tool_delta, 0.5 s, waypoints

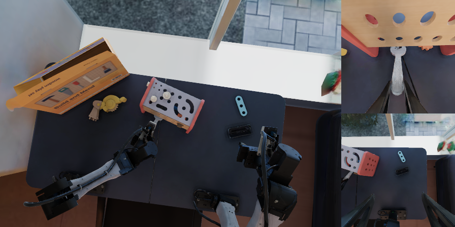R 288 826 -31, 6 87 48, 99 1 -14, 92. L -100 1079 23, 27 77 58, 90 2 -44, 25. Camera 1144, 0 99 10, 100 0 0

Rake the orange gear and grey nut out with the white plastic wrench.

R500500500 L432495453499484499475
